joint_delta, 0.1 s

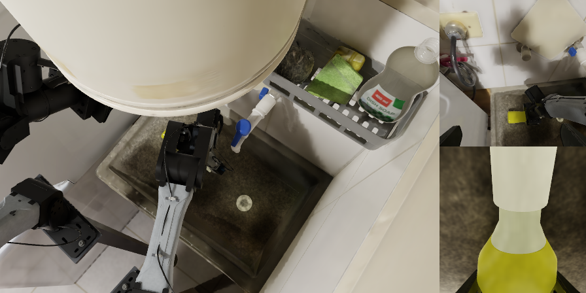R joints 30 178 109 -14 -18 118, 373 122 -43, -5 34 -94, -100 -7 3, 61. L joints 18 45 42 -33 16 11, 274 195 483, 83 -2 -55, -2 -100 -1, 92. Camera 143 -201 1124, 24 21 -95, 66 -75 0

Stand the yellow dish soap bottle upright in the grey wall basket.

R509372370523530488489 L500500500500500500501
